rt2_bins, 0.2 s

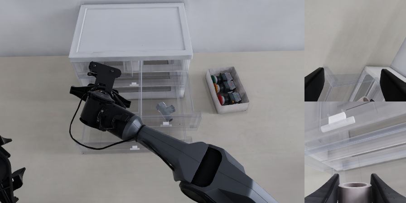R 431 173 131, 71 13 -69, -12 -94 -31, 35. L 208 348 190, 60 9 -79, 72 36 59, 67. Camera 12 32 697, 56 -1 -83, -2 -100 0

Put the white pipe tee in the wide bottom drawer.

0 128 127 107 123 131 127 178 128 128 128 128 128 128 82
